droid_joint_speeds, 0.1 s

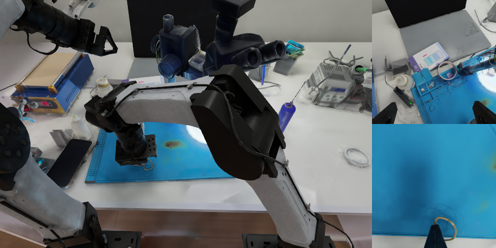R joints 62 127 102 -65 4 52, 214 143 41, 7 -2 -100, 17 -99 3, 1. L joints 12 92 99 -58 24 26, 414 249 292, 64 -28 -71, -38 -92 1, 94. Camera -83 5 552, 66 2 -75, 2 -100 -1

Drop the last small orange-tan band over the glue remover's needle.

[0.00, 0.00, 0.00, 0.01, 0.00, 0.01, 1.00, 0.00, 0.00, 0.00, 0.00, 0.00, 0.00, 0.00]
